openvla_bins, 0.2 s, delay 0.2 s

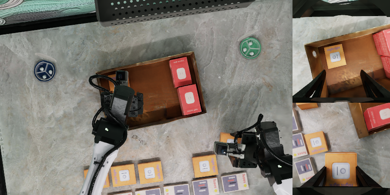R 276 152 1164, -40 -10 91, 10 -99 -6, 63. L -70 -9 1178, 8 -44 90, 100 4 -7, 83. Camera 1273, 0 -4 -100

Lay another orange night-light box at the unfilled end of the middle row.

130 134 135 129 128 122 139 127 126 135 126 127 125 231
